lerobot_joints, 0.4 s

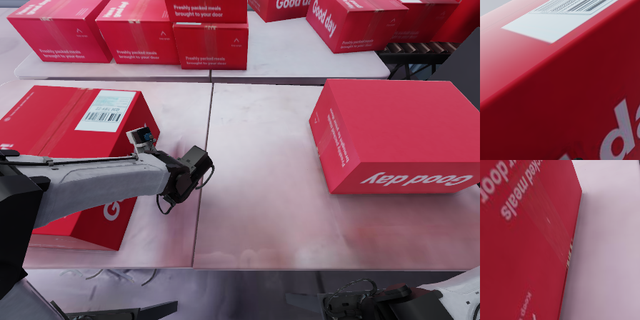R joints -73 165 154 -82 -72 -72, 305 -760 73, 90 29 -31, 17 -92 -36, 0. L joints -36 113 64 -41 -81 -69, 364 250 121, 58 80 -15, 72 -59 -37, 17. Camera 69 -4 555, 54 -6 -84, -6 -100 3
{"right_j1.pos": -73.3, "right_j2.pos": 165.3, "right_j3.pos": 153.6, "right_j4.pos": -82.3, "right_j5.pos": -71.8, "right_j6.pos": -72.1, "right_grip.pos": 0, "left_j1.pos": -36.1, "left_j2.pos": 112.9, "left_j3.pos": 63.6, "left_j4.pos": -41.1, "left_j5.pos": -81.1, "left_j6.pos": -68.9, "left_grip.pos": 18}

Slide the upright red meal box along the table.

{"right_j1.pos": -73.5, "right_j2.pos": 165.0, "right_j3.pos": 154.3, "right_j4.pos": -84.9, "right_j5.pos": -74.0, "right_j6.pos": -71.7, "right_grip.pos": 0, "left_j1.pos": -33.1, "left_j2.pos": 111.1, "left_j3.pos": 63.4, "left_j4.pos": -45.0, "left_j5.pos": -84.0, "left_j6.pos": -68.9, "left_grip.pos": 20}
